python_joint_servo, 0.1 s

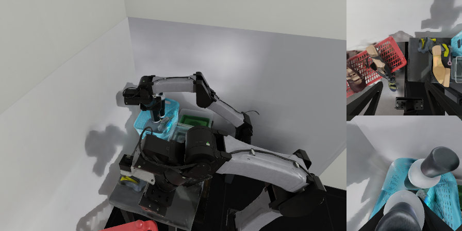R joints 13 142 138 -87 40 88, 485 -242 111, 11 -63 -77, -97 -23 5, 47. L joints 12 78 97 -82 7 10, 283 285 297, 46 -1 -89, 1 -100 1, 87. Camera 156 517 821, 20 -70 -69, -96 -28 0
right.servo_j([0.223, 2.487, 2.416, -1.516, 0.700, 1.540])
right.gripper.move(0.047)
left.servo_j([0.217, 1.354, 1.697, -1.437, 0.121, 0.182])
left.gripper.move(0.087)

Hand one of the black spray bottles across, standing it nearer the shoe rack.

right.servo_j([0.228, 2.381, 2.388, -1.537, 0.698, 1.557])
right.gripper.move(0.005)
left.servo_j([0.229, 1.246, 1.538, -1.305, 0.286, 0.282])
left.gripper.move(0.086)
